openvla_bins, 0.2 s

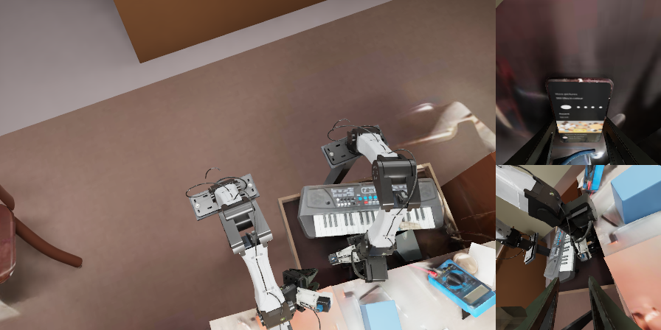R 186 317 1224, 76 -26 59, 11 95 29, 43. L 366 296 1455, 1 30 95, -25 -92 29, 65. Camera 1486, 0 -33 -94

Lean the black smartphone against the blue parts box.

128 128 128 128 128 128 116 128 120 105 129 128 128 153
